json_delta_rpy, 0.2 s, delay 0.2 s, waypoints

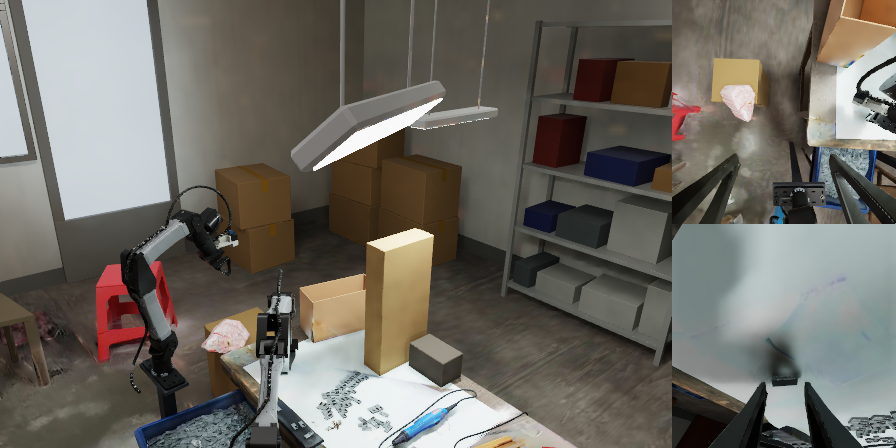R 310 35 24, -10 -10 -99, 81 -58 -2, 40. L 276 354 296, 46 0 -89, -2 -100 -1, 93. Camera -526 -1172 1089, 62 70 -35, 75 -67 0

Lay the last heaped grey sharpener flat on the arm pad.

{"right": {"position": {"x": -5.1, "y": -6.8, "z": -9.9}, "rotation": {"roll": -2.7, "pitch": 0.6, "yaw": -0.2}, "grip": 0.43}, "left": {"position": {"x": -0.1, "y": -0.1, "z": 0.0}}}
